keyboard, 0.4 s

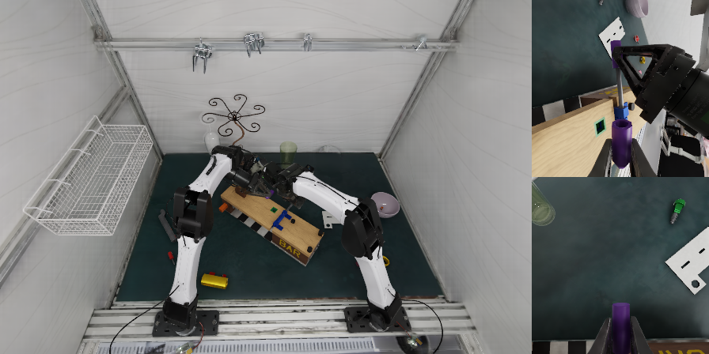R 133 756 542, 33 83 44, 78 2 -63, 16. L 12 718 522, 83 50 -26, 37 -83 -42, 16. Camera 887, 1 76 65, 100 -1 0

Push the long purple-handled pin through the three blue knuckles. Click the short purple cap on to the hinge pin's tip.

R> a11 r1 s15 l1 x3 L> x16
